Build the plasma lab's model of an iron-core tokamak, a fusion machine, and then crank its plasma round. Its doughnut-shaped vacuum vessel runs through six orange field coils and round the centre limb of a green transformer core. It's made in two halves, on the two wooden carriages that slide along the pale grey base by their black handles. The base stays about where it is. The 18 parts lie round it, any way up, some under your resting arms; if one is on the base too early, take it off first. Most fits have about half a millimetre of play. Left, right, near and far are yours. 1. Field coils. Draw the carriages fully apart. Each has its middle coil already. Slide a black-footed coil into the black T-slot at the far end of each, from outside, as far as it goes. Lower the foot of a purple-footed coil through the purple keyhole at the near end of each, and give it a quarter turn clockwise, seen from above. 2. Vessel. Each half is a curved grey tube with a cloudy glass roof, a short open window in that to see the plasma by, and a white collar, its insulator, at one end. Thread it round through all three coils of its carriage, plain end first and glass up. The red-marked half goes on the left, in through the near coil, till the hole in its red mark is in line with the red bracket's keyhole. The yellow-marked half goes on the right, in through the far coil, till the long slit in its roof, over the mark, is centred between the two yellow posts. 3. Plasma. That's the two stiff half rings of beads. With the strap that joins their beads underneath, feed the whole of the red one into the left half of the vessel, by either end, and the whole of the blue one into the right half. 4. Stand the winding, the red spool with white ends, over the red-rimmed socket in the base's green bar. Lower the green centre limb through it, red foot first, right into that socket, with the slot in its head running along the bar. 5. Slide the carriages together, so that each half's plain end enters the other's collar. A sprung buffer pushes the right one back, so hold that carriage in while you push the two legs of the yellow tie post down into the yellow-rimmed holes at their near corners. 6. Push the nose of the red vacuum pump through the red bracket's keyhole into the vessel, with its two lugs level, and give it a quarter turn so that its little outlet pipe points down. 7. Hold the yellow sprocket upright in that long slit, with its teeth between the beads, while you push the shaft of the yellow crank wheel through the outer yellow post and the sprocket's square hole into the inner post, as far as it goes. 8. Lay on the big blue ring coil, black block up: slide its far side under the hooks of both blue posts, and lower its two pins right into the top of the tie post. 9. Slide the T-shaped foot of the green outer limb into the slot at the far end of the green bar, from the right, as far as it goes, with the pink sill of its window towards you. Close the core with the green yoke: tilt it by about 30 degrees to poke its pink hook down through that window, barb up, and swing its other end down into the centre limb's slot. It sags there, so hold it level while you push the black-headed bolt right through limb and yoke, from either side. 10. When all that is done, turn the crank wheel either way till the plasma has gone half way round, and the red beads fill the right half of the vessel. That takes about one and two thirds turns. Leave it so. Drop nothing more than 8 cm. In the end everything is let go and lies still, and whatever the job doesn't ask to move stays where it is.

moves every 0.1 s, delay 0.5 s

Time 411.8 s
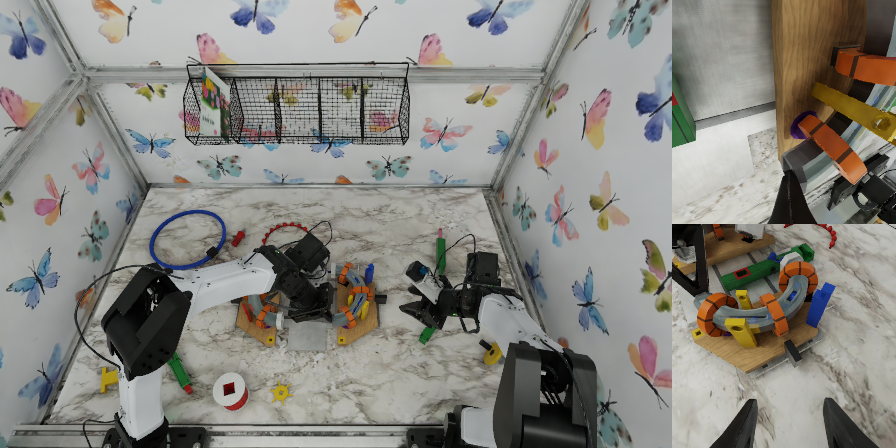C551 R542696353433564538550501587051 L497705343547587489588452500000

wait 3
L497500501
L495499501
L491493501
L487488501
L483482504503502500514
L481480508506504500509
L483486512511508500506
L486494515515511500500
L488500518519513501500
L491501522522514501500
L493498527525514501500
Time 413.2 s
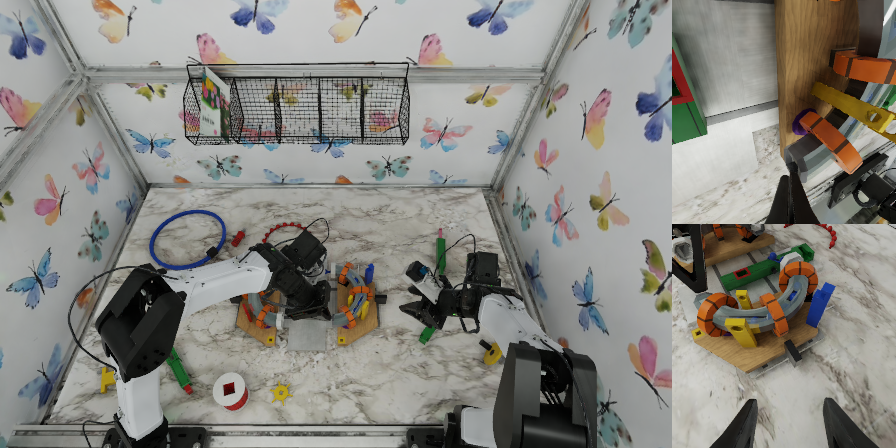C551 R542696353433564538550501587051 L495702344548587491587451498011

L494496530526514500500
L493494531527514501500
L493493531527514501500
L494492531528514502500
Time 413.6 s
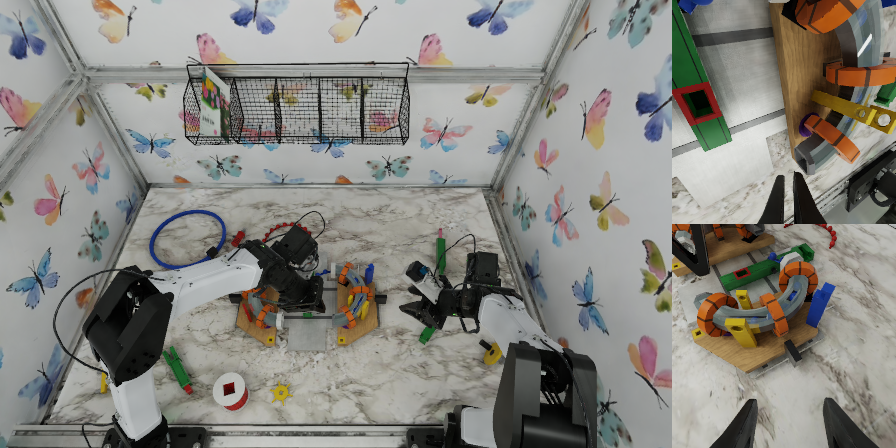C551 R542696353433564538550501587051 L492702348547588498587453485008

L494491531528514503500
L493489532528513504500
L492488532529513505500
L491487532528512506500
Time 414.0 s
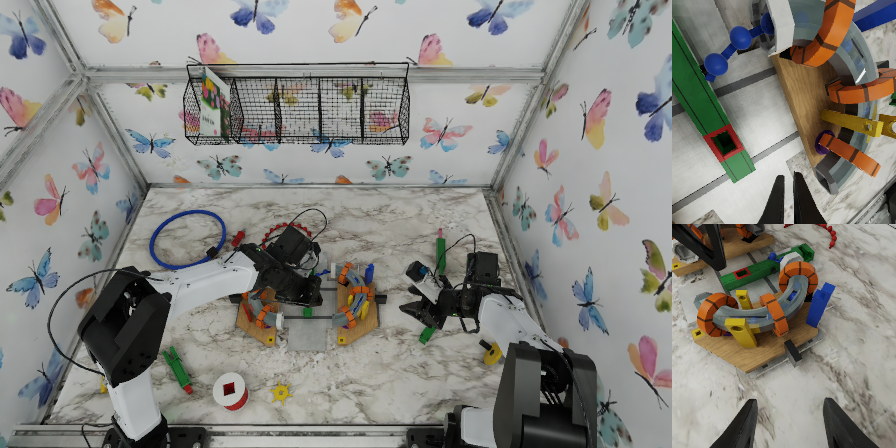C551 R542696353433564538550501587051 L489703355547587512584461461008

L491487530528512506500
L494487525521508504500
L495492521517507503500
L496494519515505503500
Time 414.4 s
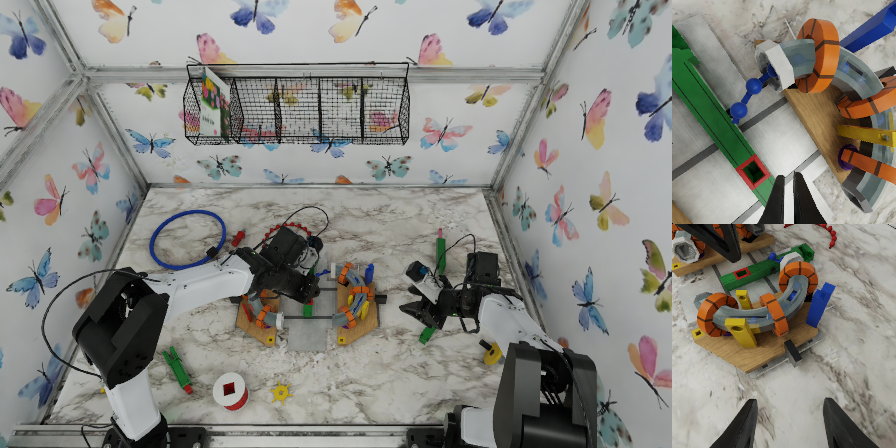C551 R542696353433564538550501587051 L488703362547585525579473445008

L496496515512504502500
L497499511509502501500
L498501510506501500500
L499503509505501500500
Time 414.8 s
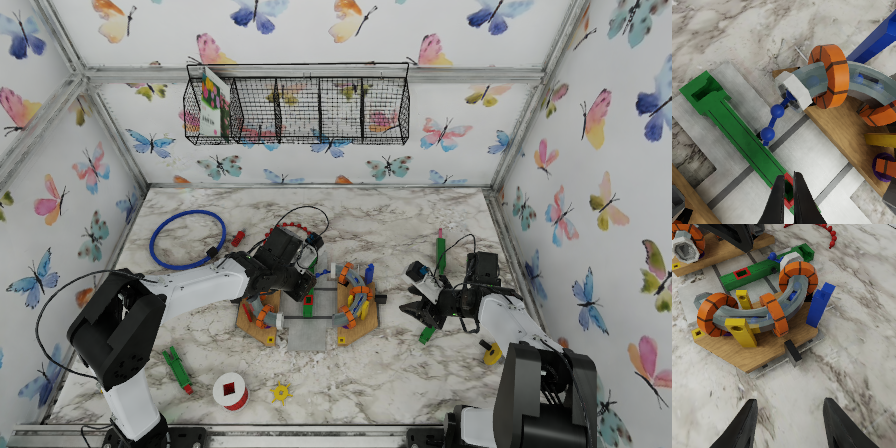C551 R542696353433564538550501587051 L485702368545581537574490433008

L499504508504501500500
L498506507
L498509506
L498508506
